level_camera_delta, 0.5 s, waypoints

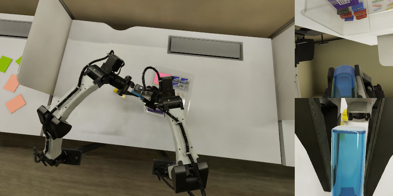R -21 728 164, -63 74 24, 37 2 93, 25. L -49 706 176, 80 47 -38, 48 -10 87, 22. Camera 883, 0 98 21, 100 0 0

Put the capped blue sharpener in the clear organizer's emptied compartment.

R501497499500500500495 L498497501500500500530
